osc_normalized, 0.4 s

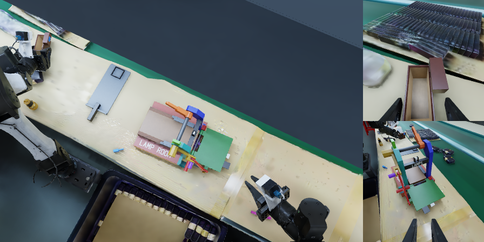R 209 -169 204, 37 83 -41, 91 -40 0, 20. L 331 703 35, 82 28 -50, 34 -94 3, 59. Camera 64 -26 1053, 24 12 -96, 45 -89 0

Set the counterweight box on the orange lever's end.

[0.000, 0.000, 0.000, 0.000, 0.000, 0.000, 0.55, 0.002, 0.000, -0.001, 0.000, 0.000, 0.000, -0.26]
